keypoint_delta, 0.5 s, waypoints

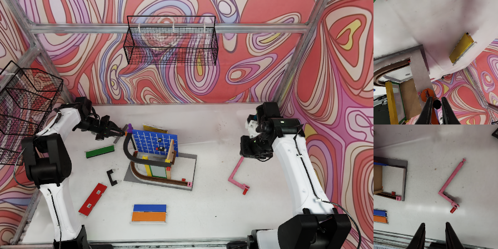R 212 651 403, -19 94 28, 98 20 0, 23. L -295 746 565, 72 68 16, 13 -36 93, 10. Camera 872, 0 77 64, 100 0 0

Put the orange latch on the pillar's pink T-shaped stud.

R499501501497499499505500499 L500505499502499492506492512
